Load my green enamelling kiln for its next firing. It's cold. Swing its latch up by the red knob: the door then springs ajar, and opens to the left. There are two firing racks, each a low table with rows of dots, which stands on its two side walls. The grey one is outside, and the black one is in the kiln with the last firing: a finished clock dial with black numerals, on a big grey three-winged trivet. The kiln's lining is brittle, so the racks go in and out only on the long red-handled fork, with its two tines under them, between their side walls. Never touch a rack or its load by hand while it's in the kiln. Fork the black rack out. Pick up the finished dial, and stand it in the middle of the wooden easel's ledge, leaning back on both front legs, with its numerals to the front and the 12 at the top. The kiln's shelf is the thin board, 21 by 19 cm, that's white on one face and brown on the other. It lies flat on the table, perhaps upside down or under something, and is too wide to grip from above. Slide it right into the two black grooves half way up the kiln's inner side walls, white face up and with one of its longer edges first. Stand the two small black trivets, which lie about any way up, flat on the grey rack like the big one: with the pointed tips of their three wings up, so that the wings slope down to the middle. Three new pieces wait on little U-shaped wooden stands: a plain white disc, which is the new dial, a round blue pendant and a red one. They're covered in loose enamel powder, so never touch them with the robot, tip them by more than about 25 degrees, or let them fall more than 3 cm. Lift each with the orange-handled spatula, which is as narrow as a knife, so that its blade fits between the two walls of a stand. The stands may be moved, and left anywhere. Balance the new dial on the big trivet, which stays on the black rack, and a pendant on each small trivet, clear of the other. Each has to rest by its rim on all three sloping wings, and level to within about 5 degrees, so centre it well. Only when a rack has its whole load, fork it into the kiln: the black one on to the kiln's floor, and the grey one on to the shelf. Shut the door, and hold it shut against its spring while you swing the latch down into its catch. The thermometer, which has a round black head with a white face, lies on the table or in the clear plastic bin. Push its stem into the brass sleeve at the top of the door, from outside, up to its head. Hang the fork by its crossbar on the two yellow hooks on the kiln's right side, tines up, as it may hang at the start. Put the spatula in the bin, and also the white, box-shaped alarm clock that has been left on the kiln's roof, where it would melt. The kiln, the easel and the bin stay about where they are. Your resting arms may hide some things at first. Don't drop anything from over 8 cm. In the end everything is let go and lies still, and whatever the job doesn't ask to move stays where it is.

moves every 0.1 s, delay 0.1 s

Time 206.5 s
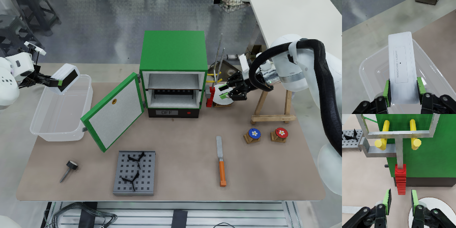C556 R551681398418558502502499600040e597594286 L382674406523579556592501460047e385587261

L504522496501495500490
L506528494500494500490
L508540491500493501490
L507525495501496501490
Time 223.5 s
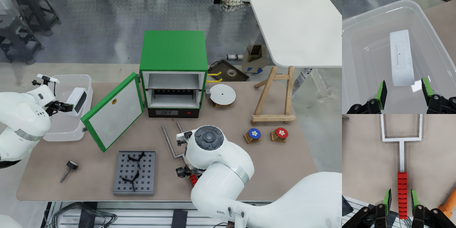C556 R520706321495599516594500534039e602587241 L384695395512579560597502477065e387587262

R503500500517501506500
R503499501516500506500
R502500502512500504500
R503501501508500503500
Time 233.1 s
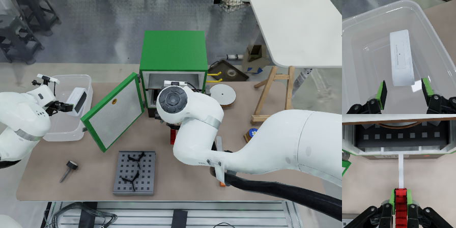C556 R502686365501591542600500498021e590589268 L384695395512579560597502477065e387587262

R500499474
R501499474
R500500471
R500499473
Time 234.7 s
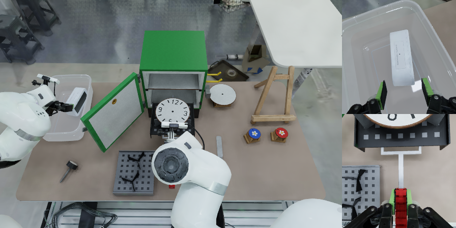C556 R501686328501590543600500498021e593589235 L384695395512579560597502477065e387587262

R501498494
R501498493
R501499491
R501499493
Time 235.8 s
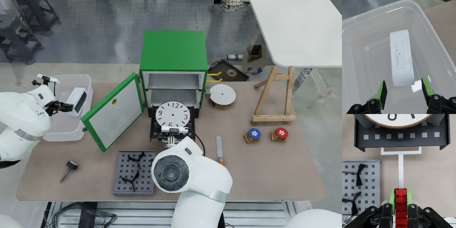C556 R501686325501590543600500498021e594589232 L384695395512579560597502477065e387587262

hold
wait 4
R501506499500502500490
R503512498500503500490
R506523497500505500490
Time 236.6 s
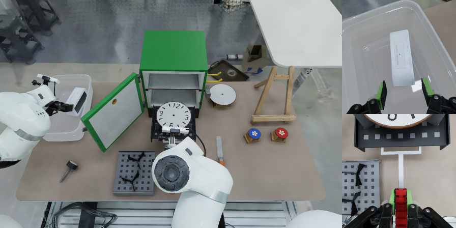C556 R502688324502591542600500496021e593589232 L384695395512579560597502477065e387587262

R507529498500506501490
R509534498500506500490
R508534497500506500490
R505524498501505500490
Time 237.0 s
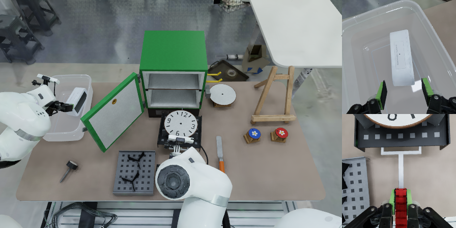C556 R506701322506591541599500486021e591589234 L384695395512579560597502477065e387587262

R503520499501503501490
R503518500501503500490
R503517499
R499514500
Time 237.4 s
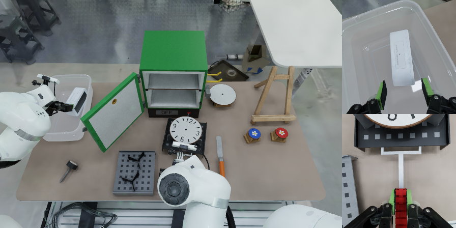C556 R508709321508591541598500482021e588589237 L384695395512579560597502477065e387587262

R497510501
R499510500
R499508501
R499507501
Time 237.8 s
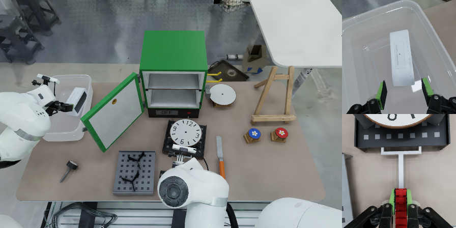C556 R508712321507591541598500482021e587589241 L384695395512579560597502477065e387587262

R498508499
R498508500
R499508500
R499509500
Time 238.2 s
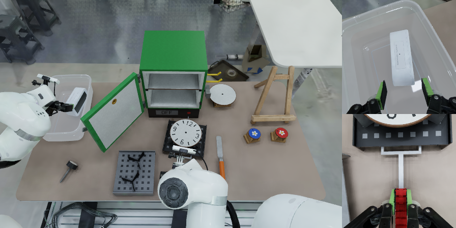C556 R508714321508591542598500482021e586589243 L384695395512579560597502477065e387587262

R498506499
R498503499
hold
hold
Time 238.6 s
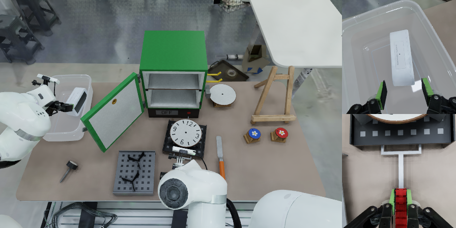C556 R508716321507591542598500482021e585589245 L384695395512579560597502477065e387587262

hold
hold
R499500500499501501518
R500500500499501500518
R500500500500500500518
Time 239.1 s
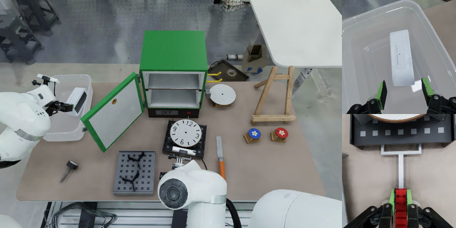C556 R508716322507591541598501482028e585589245 L384695395512579560597502477065e387587262

R501501499500500500511
hold
hold
hold
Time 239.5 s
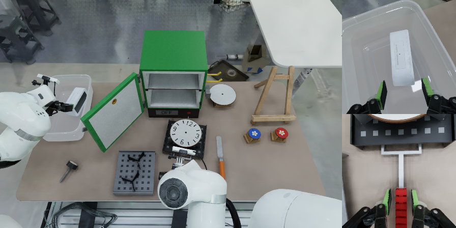C556 R508716321507591541598501482039e586589244 L384695395512579560597502477065e387587262

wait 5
R500495497
R499489495
R499481491
R499477489
R500481491
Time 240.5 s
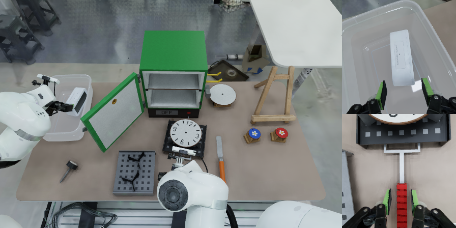C556 R507709318507591542598501482039e588589238 L384695395512579560597502477065e387587262

R500486494
R501495498
hold
hold
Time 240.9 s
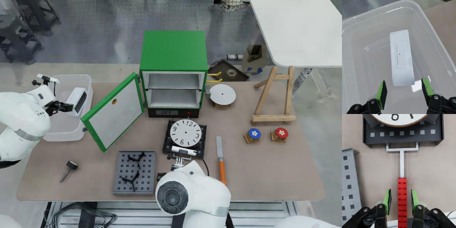C556 R507706317507591542598501482039e590589233 L384695395512579560597502477065e387587262

hold
hold
R504500502498503500490
R508500505496505501490
R515498511494510502493
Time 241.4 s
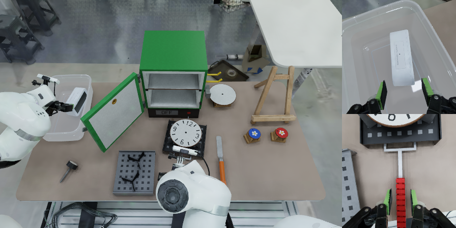C556 R509706318508592539597501478029e590589234 L384695395512579560597502477065e387587262

R520497513493513503500
R523497515492515503500
R523496515491515504500
R523496514491515504500
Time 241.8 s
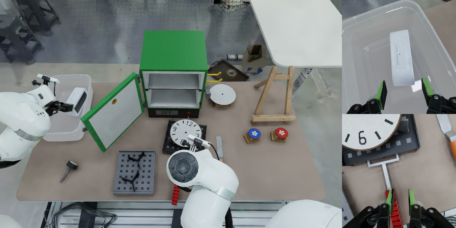C556 R518705324510596526590502456030e592589236 L384695395512579560597502477065e387587262

R522496514491515504500
R520497512491515503500
R519498512491516503500
R517499511491516504500
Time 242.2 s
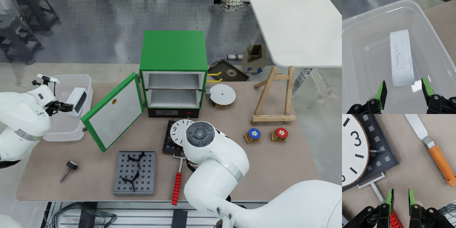C556 R528703329509599511577500436030e593588239 L384695395512579560597502477065e387587262

R517499510491515504500
R515499508491515503500
R514499507490515503500
R512500506490515503500
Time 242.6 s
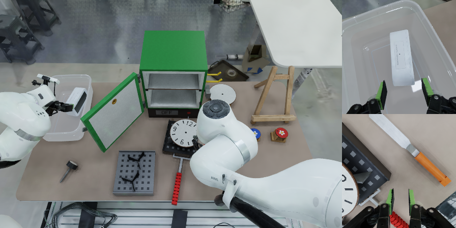C556 R534703332505600496560494420030e593587244 L384695395512579560597502477065e387587262

R513500506491516503500
R511499505491516503500
R510499504490515504500
R509499504490515504500
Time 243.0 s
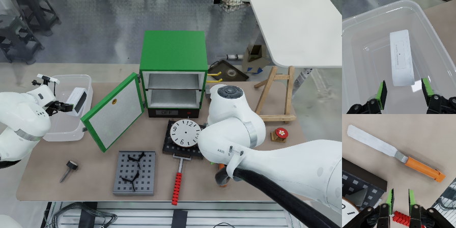C556 R540703334497598482541485410030e594587250 L384695395512579560597502477065e387587262

R508499505490515503500
R506499504490515503500
R505499504490515503500
R505499504490515504500
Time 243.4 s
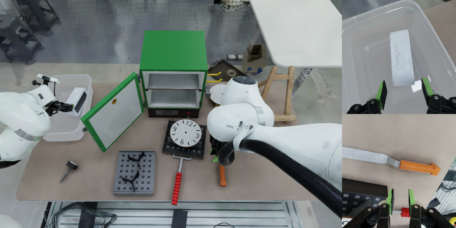C556 R543703336486594470520473406030e595587256 L384695395512579560597502477065e387587262

R503499503490515504500
R502498503490515504500
R502498504489514504500
R501498504489514504500
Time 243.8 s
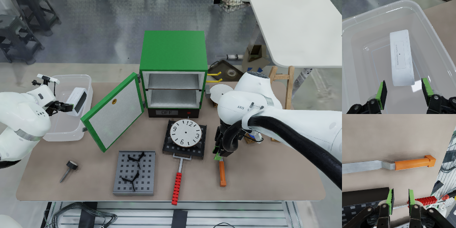C556 R544702337472588461502459409030e597587262 L384695395512579560597502477065e387587262

R500497505490515504500
R499497505490515504500
R498497505490514504500
R498498507489514505500
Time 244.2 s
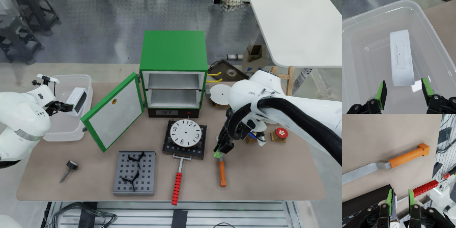C556 R543701339458579456485446417030e599588267 L384695395512579560597502477065e387587262

R497498507489515505500
R497497507490514505500
R497497508490514504500
R496497509489515505500
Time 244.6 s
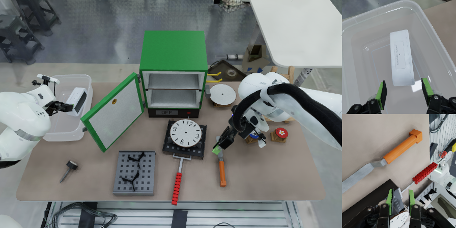C556 R542700342442568455473432431030e601589272 L384695395512579560597502477065e387587262

R497498510490514506500
R497498510490514506500
R496497510490514505500
R496497511490514506500
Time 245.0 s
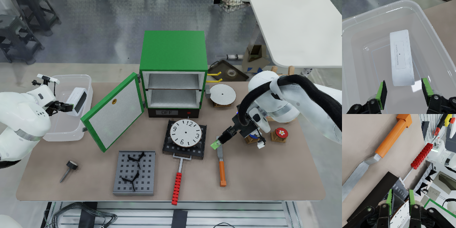C556 R541698346428556460467421449030e603590276 L384695395512579560597502477065e387587262

R497498512490515506500
R497499513490515507500
R497500513491514507500
R497500513491514507500
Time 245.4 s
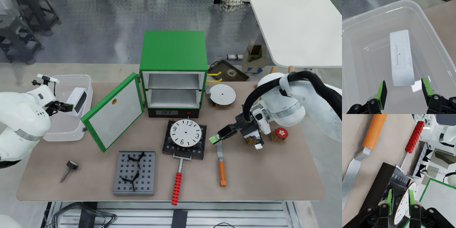C556 R539698351415543470466411469030e605591279 L384695395512579560597502477065e387587262

R499500514491515507500
R499501514492514507500
R499502512493512506500
R499502509495509504500
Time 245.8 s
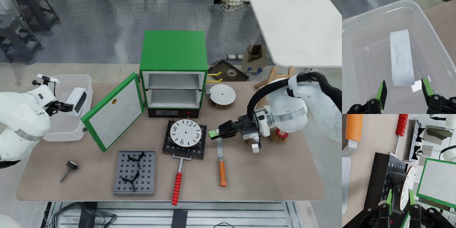C556 R539698357406531484471405486030e606592282 L384695395512579560597502477065e387587262

R500501507496507503500
R500501507496507503500
R500502507495507504500
R500503506496506503500
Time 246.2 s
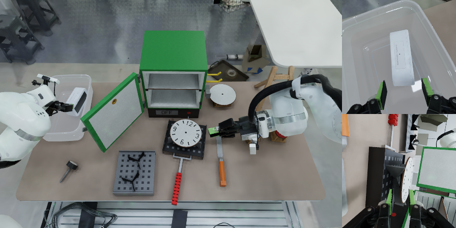C556 R539698360404525492475403495030e607592283 L384695395512579560597502477065e387587262

R500501506497505503500
R500500506497505503500
R500501503498503502500
hold
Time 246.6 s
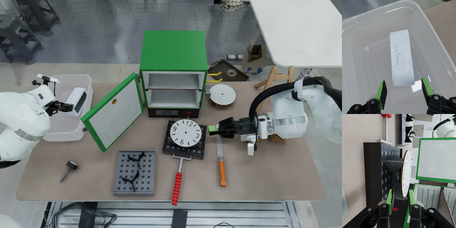C556 R538698362402521498479402500030e607593284 L384695395512579560597502477065e387587262

hold
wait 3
R496501499
R491502499
R487504499
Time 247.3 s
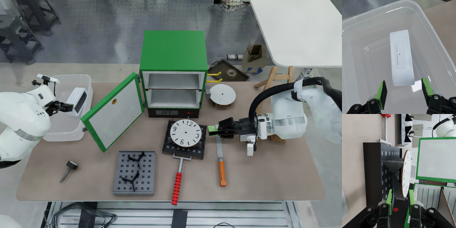C556 R537698362402521497479402500030e607593285 L384695395512579560597502477065e387587262

R486505500
R487504500
R488503500
R488503500
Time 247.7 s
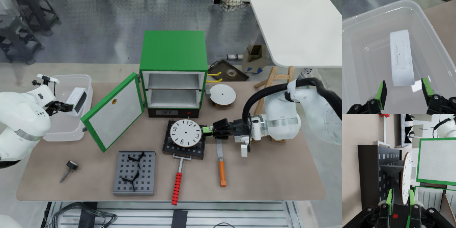C556 R532699361402521497479402500030e606593286 L384695395512579560597502477065e387587262

R488504500
R493503501500500499486
R498501502500500499486
R501500502500501500488
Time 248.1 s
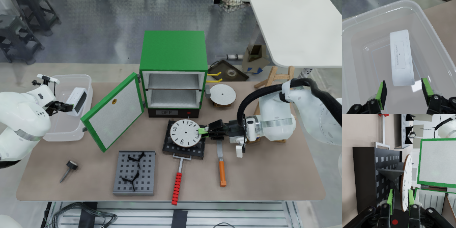C556 R528700361402522497478402500018e605594286 L384695395512579560597502477065e387587262

hold
hold
hold
hold
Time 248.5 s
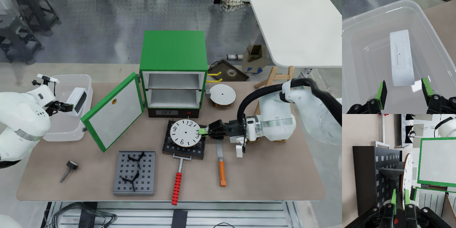C556 R529700361402522498478402500015e605594286 L384695395512579560597502477065e387587262

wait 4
R500497500500500500484
R500493500500500500484
R500491499500500500487
R500491499500500500494
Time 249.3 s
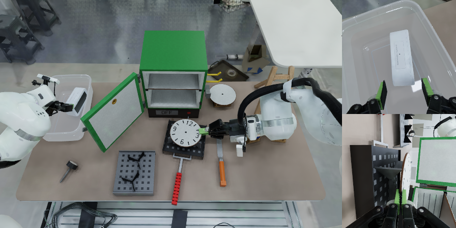C556 R529698362402522498478402500005e604593284 L384695395512579560597502477065e387587262

R500487499500500500495
R500481500499499500495
R500479500
R500483499
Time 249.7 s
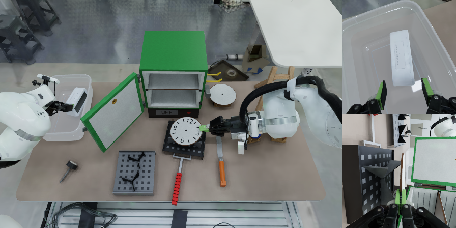C556 R529691362402522498478402500004e604591280 L384695395512579560597502477065e387587262

R500492499
R500499498
R500501499
hold
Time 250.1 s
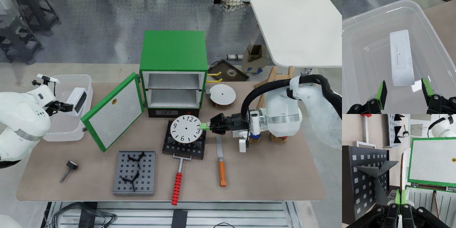C556 R529689361402522498478402500004e603590278 L384695395512579560597502477065e387587262

hold
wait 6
R509498502502500500496
R518495504503499500496
R529491507505498500496
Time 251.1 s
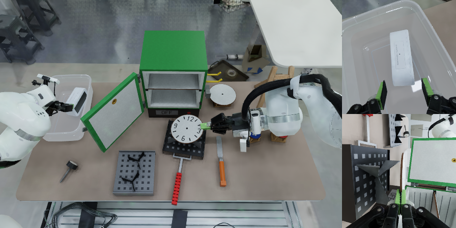C556 R532688362402522497478402498004e604590278 L384695395512579560597502477065e387587262

R533489508506498500496
R531489508505498500496
R530490506505498500496
R531490507506497500496
